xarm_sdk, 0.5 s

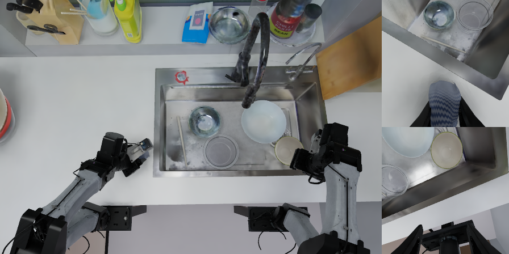R 171 -371 319, -1 0 -100, -40 -92 0, 65. L 218 184 228, 28 -44 -85, -85 -53 -1, 35. Camera 72 0 1239, 25 0 -97, 1 -100 0
right.set_servo_cartesian([171.4, -371.2, 319.4, -180.0, 0.4, -23.8])
right.set_gripper_position(583)
left.set_servo_cartesian([217.8, 183.6, 227.7, -179.4, -31.4, -58.5])
left.set_gripper_position(313)

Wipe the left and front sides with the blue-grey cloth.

right.set_servo_cartesian([171.2, -371.1, 319.3, -180.0, 0.4, -23.8])
right.set_gripper_position(592)
left.set_servo_cartesian([101.8, 177.9, 217.5, -180.4, -29.6, -57.4])
left.set_gripper_position(0)
